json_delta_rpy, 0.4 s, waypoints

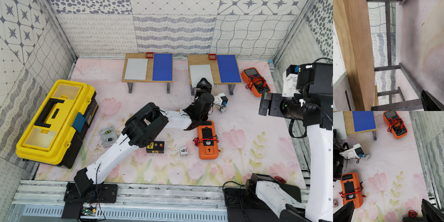R 226 -334 313, 56 -9 -82, -15 -99 1, 92. L 489 -144 75, 98 -10 -16, -16 3 -99, 90. Camera -143 -3 863, 53 3 -85, 3 -100 -2

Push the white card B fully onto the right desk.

{"right": {"position": {"x": -0.1, "y": 0.0, "z": -0.1}, "grip": 1.00}, "left": {"position": {"x": -4.1, "y": -1.3, "z": 11.5}, "rotation": {"roll": -0.9, "pitch": 0.1, "yaw": -0.2}, "grip": 0.47}}
